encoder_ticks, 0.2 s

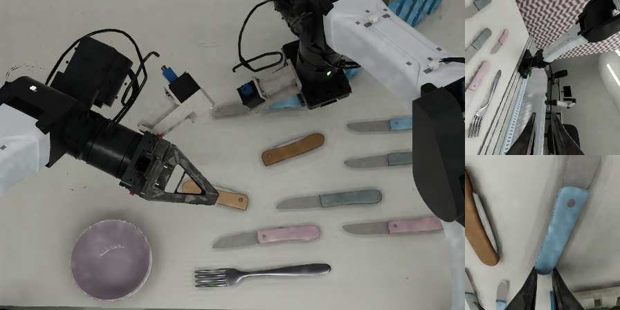R joints 27 128 101 -63 2 -83, 379 -111 20, 0 -2 -100, 93 37 -1, 20. L joints -26 88 57 -47 78 0, 174 35 195, -39 -90 -20, -27 -10 96, 20. Camera -2 -3 853, 32 1 -95, 1 -100 -1
2351,3507,3193,1335,2067,1101,20,1752,3053,2696,1516,2932,2047,20

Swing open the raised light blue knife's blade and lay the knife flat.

2349,3511,3189,1321,2062,1104,0,1752,3053,2696,1516,2932,2047,20
